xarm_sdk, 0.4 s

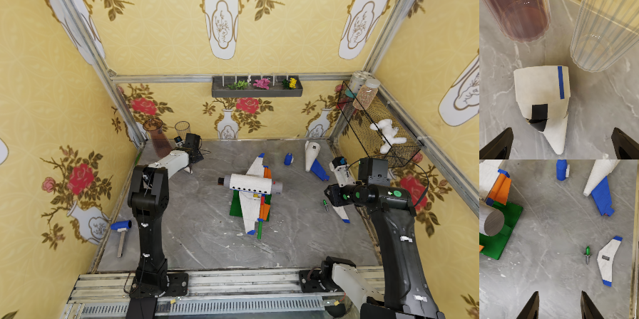R 234 -315 250, 56 10 -82, 18 -98 0, 39. L 534 275 82, 55 33 -76, 54 -84 2, 92. Camera -109 17 849, 64 -1 -77, -2 -100 0
right.set_servo_cartesian([234.1, -314.9, 250.1, -179.9, -34.7, 10.3])
right.set_gripper_position(354)
left.set_servo_cartesian([534.3, 274.9, 82.3, 178.4, -40.3, 33.6])
left.set_gripper_position(829)

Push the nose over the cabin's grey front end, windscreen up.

right.set_servo_cartesian([233.9, -315.0, 250.3, -180.0, -34.8, 10.3])
right.set_gripper_position(361)
left.set_servo_cartesian([536.9, 299.4, 80.4, 179.4, -43.4, 37.1])
left.set_gripper_position(841)
